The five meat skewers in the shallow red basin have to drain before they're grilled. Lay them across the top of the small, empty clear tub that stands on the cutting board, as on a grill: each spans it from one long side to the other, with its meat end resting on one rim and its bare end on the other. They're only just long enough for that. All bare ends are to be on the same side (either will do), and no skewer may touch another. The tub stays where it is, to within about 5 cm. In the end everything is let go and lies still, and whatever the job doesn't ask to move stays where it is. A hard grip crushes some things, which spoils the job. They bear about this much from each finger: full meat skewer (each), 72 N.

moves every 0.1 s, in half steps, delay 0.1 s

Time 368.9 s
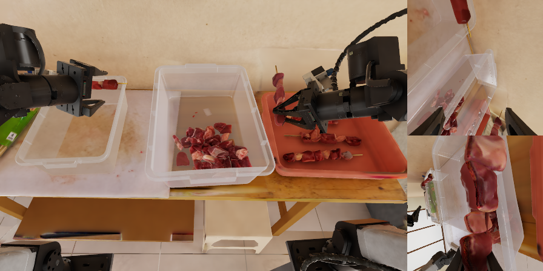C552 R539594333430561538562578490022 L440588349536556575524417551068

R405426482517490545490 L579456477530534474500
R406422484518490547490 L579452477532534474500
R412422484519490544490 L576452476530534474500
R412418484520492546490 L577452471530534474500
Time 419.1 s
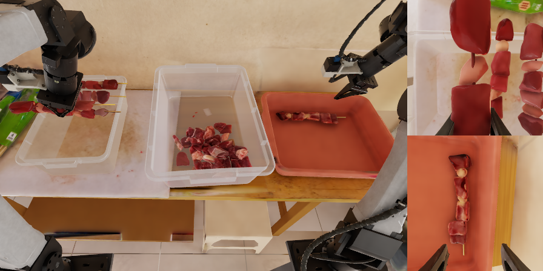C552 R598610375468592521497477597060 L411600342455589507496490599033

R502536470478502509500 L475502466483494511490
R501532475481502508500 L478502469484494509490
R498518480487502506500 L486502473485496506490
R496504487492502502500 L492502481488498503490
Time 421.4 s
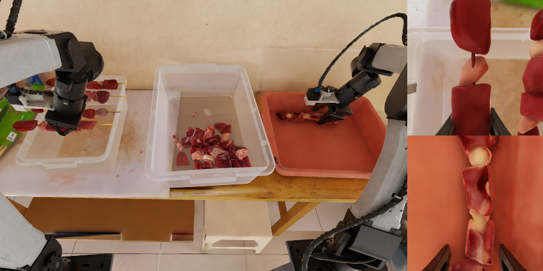C552 R596639373464593508498490600055 L407613337450587498493499600033

R488518510 L505514503
R488512508 L504512501
R488510508 L504512499
R488510508 L503512497
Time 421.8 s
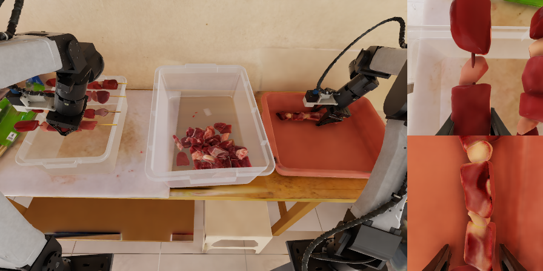C552 R596641373464593508498490599055 L407614337451587499493497600033

R490508507 L505512496
R490508507501498504460 L504508499500502500514
R492508507501498504460 L502502501502502499514
R493506506502498501460 L502500501502500499512
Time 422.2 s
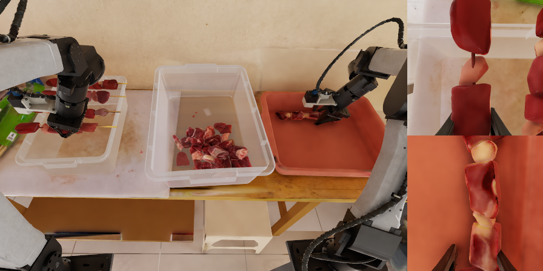C552 R596641373464593508498491600041 L407615337450587498493498600039

R493506506502498501461
R493506506501498502461
R495506504
R495492504 L501486498
R495480504 L504472499
R495444506501502504490 L503440497501502498500
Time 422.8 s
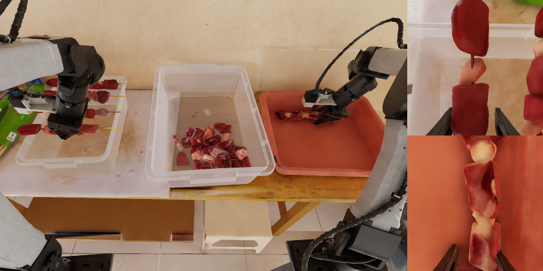C552 R596641373464593508498490600040 L407615337450587499493498600046

R495410504501506504490 L504410499505504494500
R491372492499516511490 L503398497511512488500
R486346481498528515490 L504404491516518483500
R475342464495534520490 L509426487515522479507
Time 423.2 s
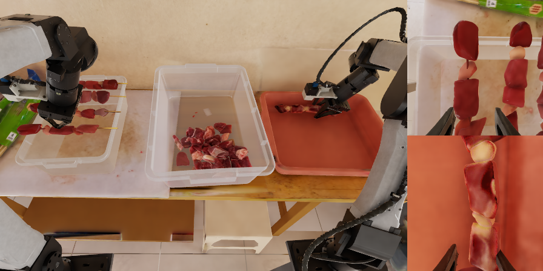C552 R594635376462592510501490599040 L408604338452587505496492600046

R482364466498528515490 L506456492508516483507
R477368463501530516490 L509470502509518481500
R477384465501530516490 L510476505509518481500
R467382460498534521490 L519474509516520477500
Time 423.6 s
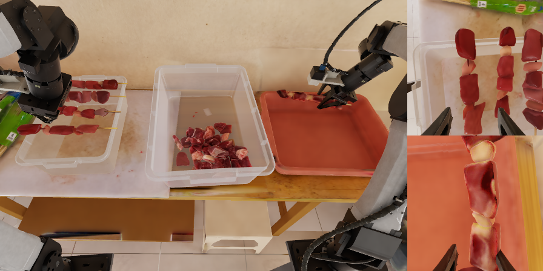C552 R591621374458590513514492599040 L408596336458590514504486599052

R459378452497536526490 L530472510522524475500
R459382454498534528490 L534480511520522477500
R454382451496532530490 L540488515520524475507
R452380451497532532490 L547490519522524475507
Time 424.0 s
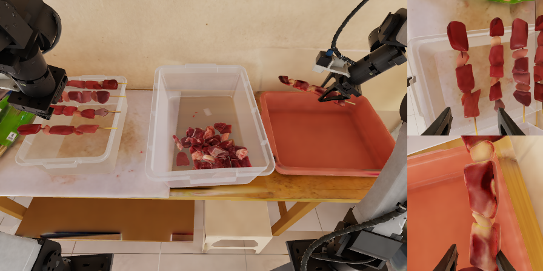C552 R586610370452586519529496595040 L411592336468591526512477597054

R457392452496530530490 L545494520520522477500
R450390450496530535490 L552488522524524474500
R444388450493530540490 L557484525528528473500
R450402456493526533490 L553484524524524476500
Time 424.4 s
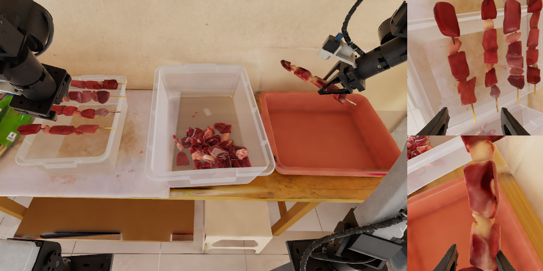C552 R580600365444579524543503590040 L416591335479591535517468593059

R438410458492526538490 L560482526528528475507
R425418457492526542490 L565480529531530472507
R439430464496522535490 L553484526524524476500
R433430472496522537490 L557476529528526475500
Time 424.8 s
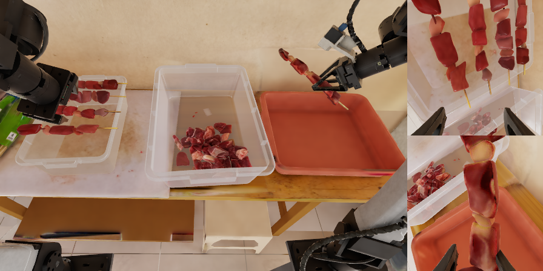C552 R571594360434571524551518584040 L423591336493589546523457587065

R429434477497524538490 L563472531530528474500
R440440480498520534490 L555478525527526478500
R432438482496518537490 L560472526530528474505
R429434485495520541490 L565468529533530471505
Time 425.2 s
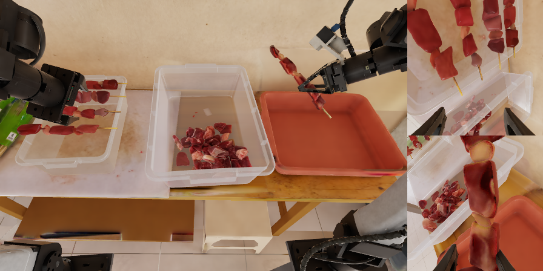C552 R560592356427563525555534577040 L429590337505584554526447581066

R444440485499518534490 L555472525529526477500
R437434485496518537490 L560466526531528476500
R434430488495520541490 L567462528534530473500
R447436491499516534490 L555466525531526476500
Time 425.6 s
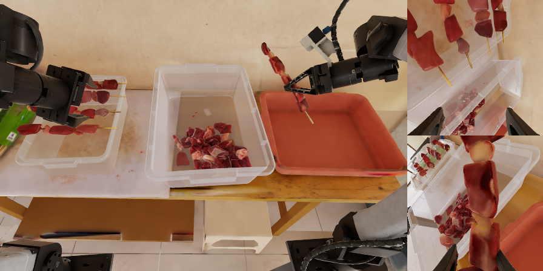C552 R550591354420554526555549568040 L435589338518578560528437573070

R440434488496514537490 L560462526532528474500
R436428494495516539490 L566458526536532473500
R453434495499512532490 L555460523533526478500
R444430494496512535490 L561456522534530475500
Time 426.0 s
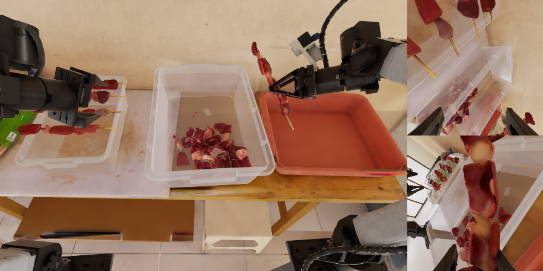C552 R539590350414545526551564557040 L441588339531570565528428564070

R439426497495514539490 L566450525540532472500
R455432496499512532490 L556454521535528477500
R444424494498510534490 L562452519536530475500
R440416501496514537490 L566444520540530472500
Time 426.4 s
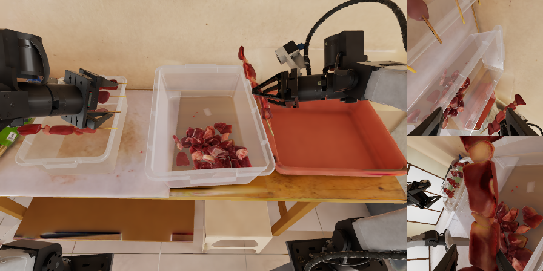C552 R528590347410536525543578545040 L448588340544560567527420554070

R456424500501512531490 L555448517534526475500
R448422501499512532490 L559444516536528473500
R446420508497518532490 L563438517540530472500
R461424509502518527490 L556446515534526475500
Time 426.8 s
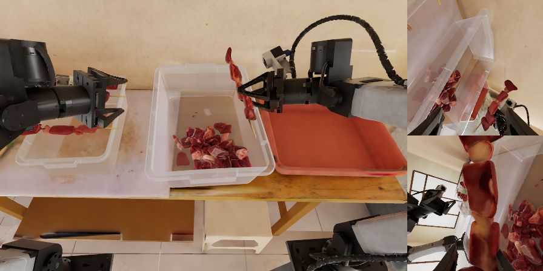C552 R518589344406527522533589532040 L454586341555548568524413543070

R451422504498516530490 L558446512536528473500
R446418509495520533490 L561444515537530470500
R460424514500520529490 L553452511533528476500
R455428511496518528490 L555452509533528476500
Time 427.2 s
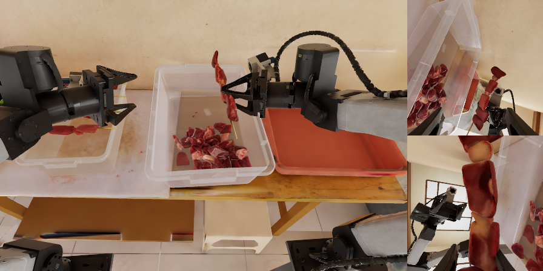C552 R507586341404520521524595519040 L461584342566535567518407531070

R462430520494520529490 L552446508534528475500
R460434520493520527490 L552448506534528475500
R474438518500518523490 L541454505530524481500
R483436520504518522490 L536452502528522481500
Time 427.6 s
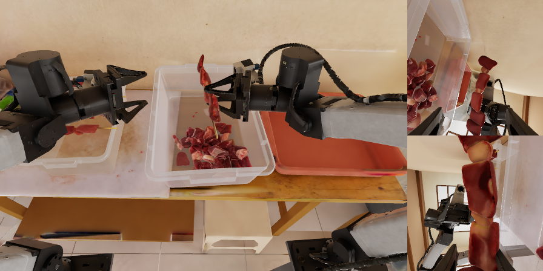C552 R498585339403515520516599506040 L466583343574524563512403522070

R488434522506518521490 L535452498528520483500
R487436520508518521490 L535458498527520484500
R489438518510516520490 L530464497523520485500
R493438519511516517490 L526464497521518487500
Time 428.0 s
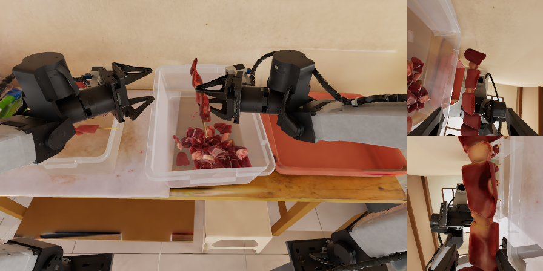C552 R493585338403512521512599497040 L470580344578515560508401514070

R495438520513516517490 L524464495521516487500
R495438520513516517490 L525466493521516487500
R495438520513514517490 L526470495519518488500
R498436521513514517490 L524472495518516491500
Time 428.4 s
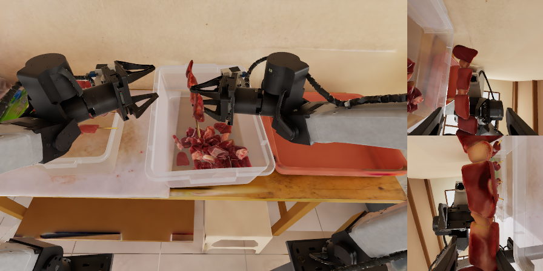C552 R490585337403511521510599493040 L472579344581509558504401510070

R504434522517514516490 L519472492517514493500
R507432523519514515490 L514472492515512494500
R509432522521514515490 L512476492513512496500
R511432522523514514490 L510478493513510496500
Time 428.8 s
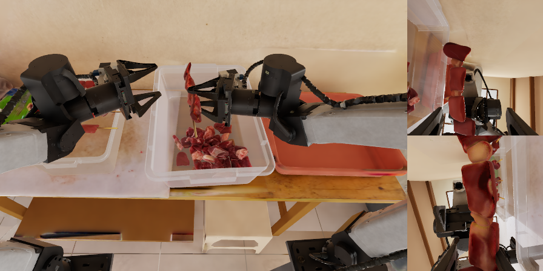C552 R489585337403511522509599489040 L473578345582506557502400507070

R511432522523514514490 L510480493512510497500
R511434522523514514490 L509482495512508497500
R509438518520512513490 L507486496508506498500
R508444512518508511490 L503490497506504498500
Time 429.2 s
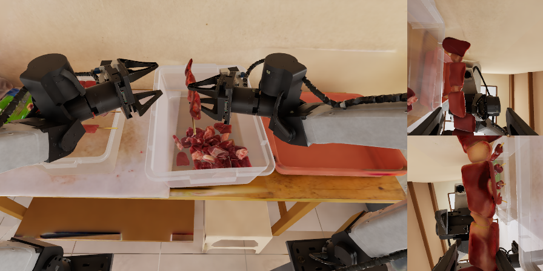C552 R489583339404508525507599492039 L474577344584503554501400504070

R509454508515504508490 L502494499
R505464503510502505490
R502482501
hold
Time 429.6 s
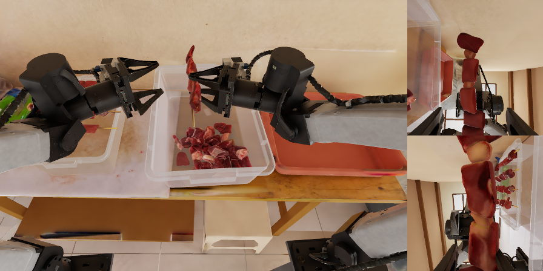C552 R490576339404502527502600499039 L475576343585501553501400501070

R501508502
R501510502
R501508502
R501508502
R501508502
R501508502
R500508500
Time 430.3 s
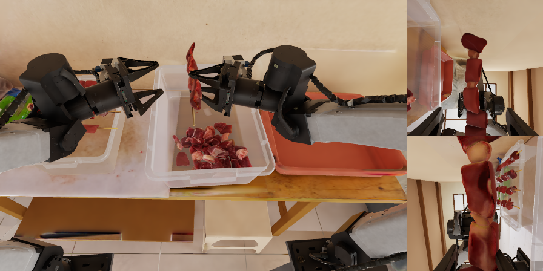C552 R490576339404502528502600500039 L475576344585501553501400501070

R500506500
R498504501
hold
hold
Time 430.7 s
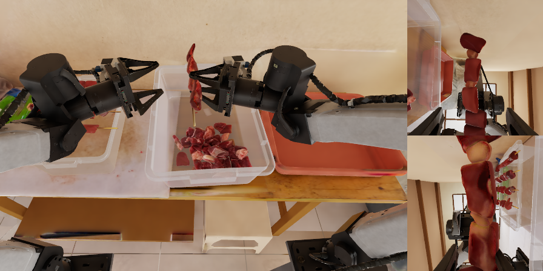C552 R490576340404502528502600499039 L475576344585501553501400501070

hold
L519502513498500501500
L537504527496500499500
L556506542
L563506550496496499500
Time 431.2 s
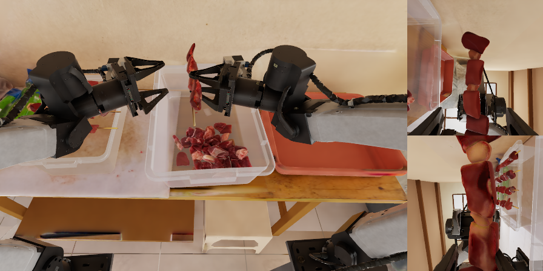C552 R490576340404502528502600499039 L479577346586503551501400504070

L559502551498494499500
L561494551499494498500
L561492553501494498500
L545492541504494499500
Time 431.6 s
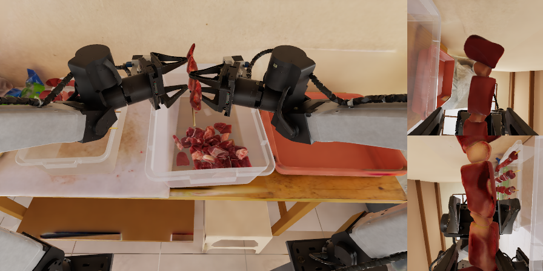C552 R490576340404503528502600499039 L491579353586504550501400507070

L529494529502494499488
L516494520502494499488
L511492516502494499494
L505498511
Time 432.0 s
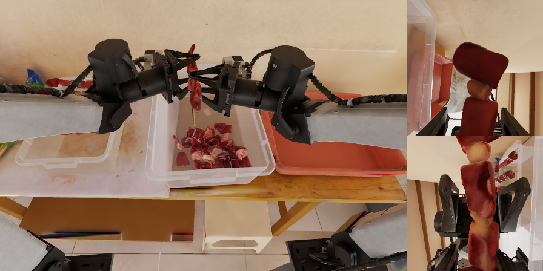C552 R490577340404503528502600499039 L496578357586504551501400506059

L502502506
L500502506
L499502504
L499502504
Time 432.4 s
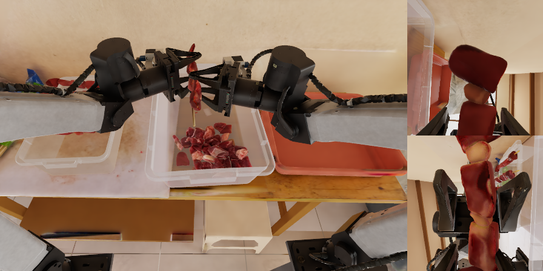C552 R490577340404503528502600499039 L497578358585504552501400506059

L501500504500500500460
L501498502502500499460
L500498500502500499462
R501496498 L500502500500500500470
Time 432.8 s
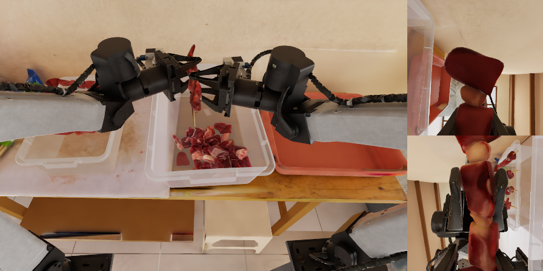C552 R490577340404503528503600498039 L497578358585504553501400505031

R499496498 L500502500500500500470
L500502500500500500470
R501496498502500501522
R501496498502500501522
R499496498502500501519
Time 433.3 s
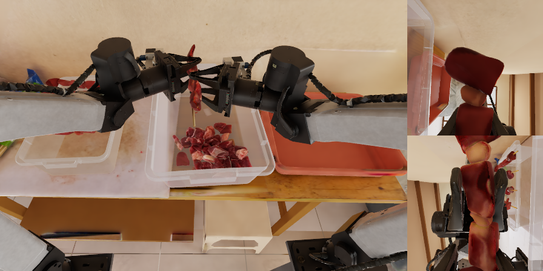C552 R490577340404502528502600499050 L497578359585504553501400506030

R499504498 L499494498
R499506498 L499492496
R502506499 L499492496
R510506499 L484494496
R521506500 L469494494500500500490
R544506500 L444498487495494506490
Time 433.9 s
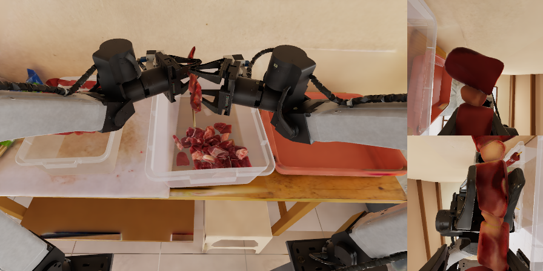C552 R490576340404501528502600500060 L497579359585505553501400507030

R569506501 L417502481489488512490
R588506493 L403506474481478520490
R590510480 L407510469476476526490
R580520468493492496500 L416518464471474529490
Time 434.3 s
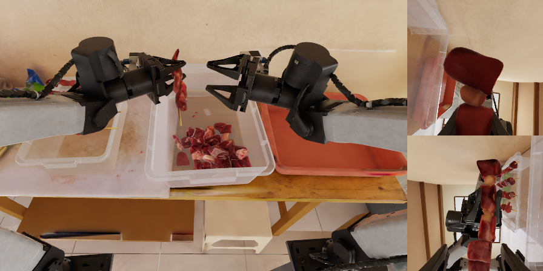C552 R501574342405500531500600502060 L486579357580512558505401513030

R575526463491492496500 L415534467466472533490
R555528467488490495500 L409546468463468536490
R537532470488492495500 L406544469463468536490
R517532478486492496500 L406532469465468535490
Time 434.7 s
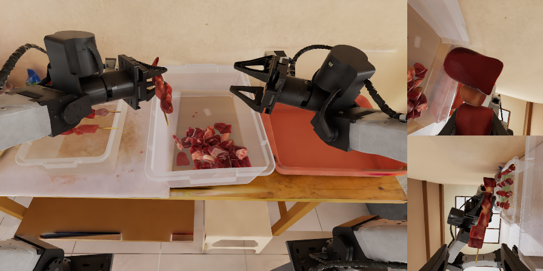C552 R513572339405498531500600505060 L475582352569533565516406530030

R508536483486494496500 L406518469468468534490
R505534490486496496500 L407512467468468534490
R504532493486496496500 L404514464468468534490
R505530494486498496500 L403518462466468535490
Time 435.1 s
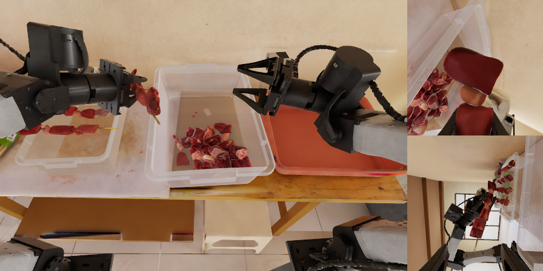C552 R514572337404498529500600505060 L462586348551554567525416548030

R505530494486498496500 L403520460466468535490
R503526497489500497500 L402518458466468535490
R501518498493500498500 L402516456466470535490
R501508498 L401516454466468535490
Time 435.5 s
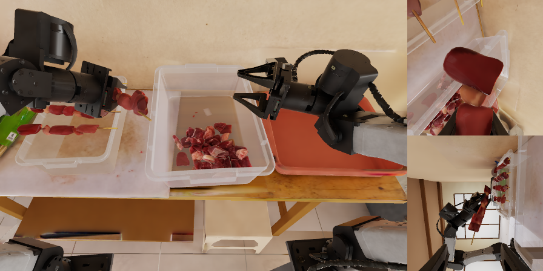C552 R514576337404501528501600500060 L450589344531571564528429565030

L401520454464468534490
L403526453462468534490
L400528452460468535490
L402528450460466535490
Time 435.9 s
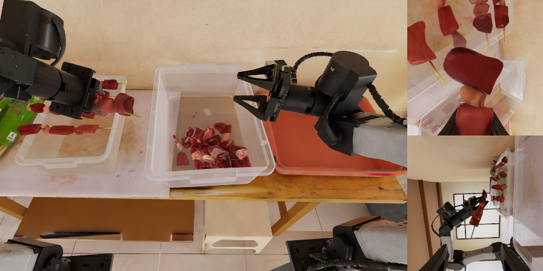C552 R514576336404502528502600499060 L437590340510583555527444578030

L401524448460466535490
L401520448462466534490
L401520446460464535490
L400518444460464535490
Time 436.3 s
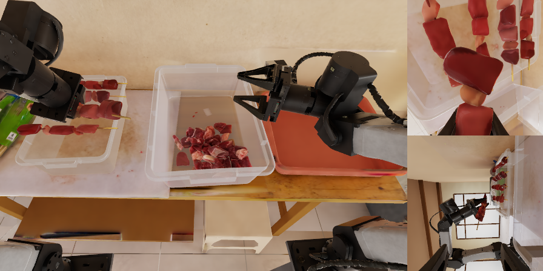C552 R514576336404502528502600499060 L424594336490591541521462590030

L400516442461464537490
L401516441461466537490
L410512443464468534490
L426506447469474528490
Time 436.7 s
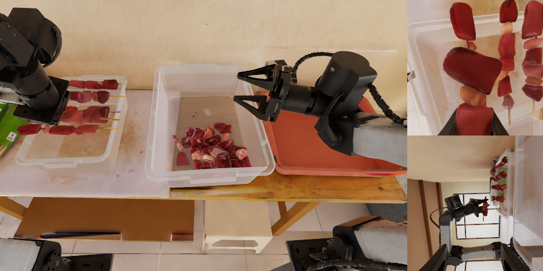C552 R514576336404502528502600499060 L412598332471593524511478597030

L436502452472478525490
L443498454475480522490
L448498457475482520490
L455498459476484517490
